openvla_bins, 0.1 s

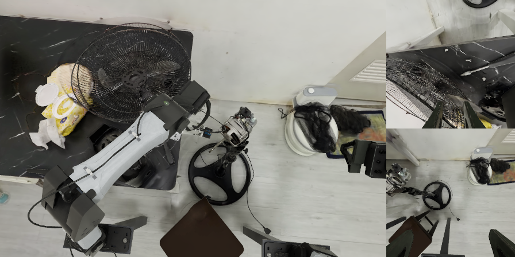R 383 48 518, 1 -18 98, 100 6 0, 92. L -65 -27 728, -13 -5 99, -34 94 0, 27. Camera 820, 0 -30 -95

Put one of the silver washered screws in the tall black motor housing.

128 128 128 128 128 128 255 134 124 135 126 127 141 76
